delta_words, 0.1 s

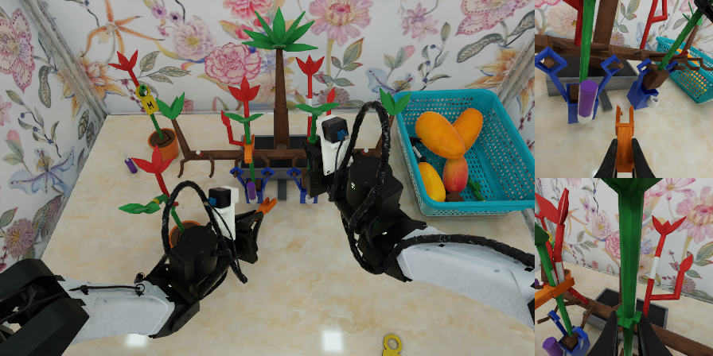R 60 483 428, -39 8 92, 92 -2 39, 13. L -56 597 343, 53 25 81, 83 -32 -45, 13. Camera 710, -4 80 59, 100 5 0

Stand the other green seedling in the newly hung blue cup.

R right 3 up 1 away 6 cw 2 close 13 L right 0 tipaway 0 close 13
